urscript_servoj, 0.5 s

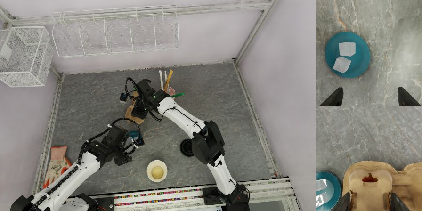R joints 37 132 118 -45 -19 -28, 417 85 110, 17 55 -81, 94 -33 -2, 55. L joints -33 79 49 -42 6 42, 227 130 78, 18 -25 -95, -96 -25 -11, 73. Camera 54 -17 895, 43 -2 -90, -9 -100 -2
servoj([0.6533, 2.3066, 2.0514, -0.7849, -0.3286, -0.4880]) # right
rq_move(103) # right
servoj([-0.5814, 1.3803, 0.8482, -0.7285, 0.1111, 0.7258]) # left
rq_move(52) # left

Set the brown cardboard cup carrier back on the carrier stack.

servoj([0.6533, 2.3046, 2.0500, -0.7825, -0.3206, -0.4826]) # right
rq_move(59) # right
